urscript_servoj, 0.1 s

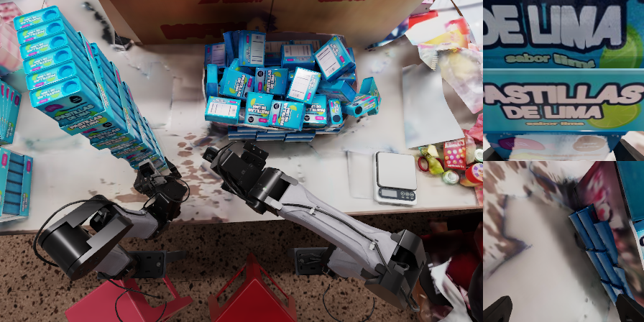R joints 54 88 74 -46 23 -14, 274 -40 177, 58 14 -81, 74 -50 44, 92. L joints -41 102 15 53 -64 -31, 306 253 55, 87 44 -23, 45 -89 0, 91. Camera 61 -43 844, 31 0 -95, -2 -100 -1
servoj([0.9357, 1.5349, 1.2900, -0.7970, 0.3999, -0.2525]) # right
rq_move(0) # right
servoj([-0.7096, 1.7729, 0.2626, 0.9268, -1.1167, -0.5479]) # left
rq_move(3) # left

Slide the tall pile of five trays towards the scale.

servoj([-0.7329, 1.7293, 0.2155, 0.9325, -1.1156, -0.5468]) # left
rq_move(0) # left
